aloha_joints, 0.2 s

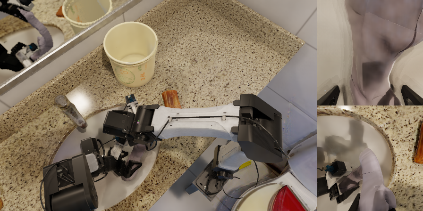R joints 32 88 59 -52 19 55, 278 -119 85, 31 -19 -93, -42 -91 5, 30. L joints -25 141 68 -15 50 47, 274 -41 -119, -30 -70 -65, -87 -8 49, 94. Camera 64 16 796, 30 -30 -90, -71 -71 0
[-0.437, 2.470, 1.195, -0.257, 0.868, 0.823, 1.00, 0.566, 1.533, 1.036, -0.901, 0.340, 0.959, 0.32]

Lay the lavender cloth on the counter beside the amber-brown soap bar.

[-0.443, 2.475, 1.212, -0.249, 0.874, 0.841, 1.00, 0.565, 1.553, 1.031, -0.900, 0.345, 0.958, 0.26]
